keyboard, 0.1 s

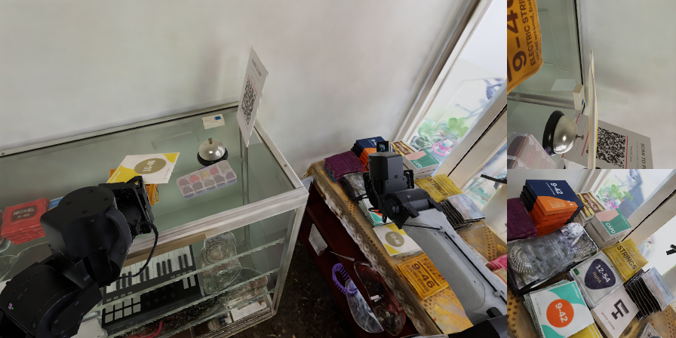R 394 549 486, 53 45 72, 83 -45 -33, 71. L -222 373 320, -10 22 97, -5 -98 21, 3. Camera 862, 0 73 69, 100 0 0

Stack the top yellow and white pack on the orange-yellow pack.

R> d10 f8 w4 e2 j2 L> a3 f2 w1 k1 q1 x3
